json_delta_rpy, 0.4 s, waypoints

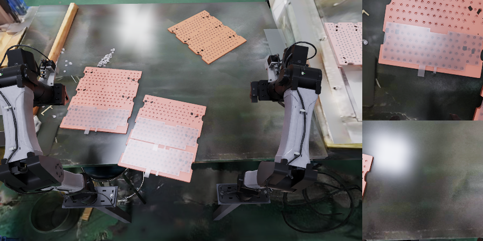R 273 -358 307, 47 -1 -88, -1 -100 0, 92. L 284 374 283, 41 0 -91, 3 -100 1, 43. Camera -194 -45 932, 51 -2 -86, -2 -100 1

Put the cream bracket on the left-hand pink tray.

{"left": {"position": {"x": 79.1, "y": 117.1, "z": -95.2}, "rotation": {"roll": 2.1, "pitch": 7.1, "yaw": 5.2}, "grip": 0.21}}
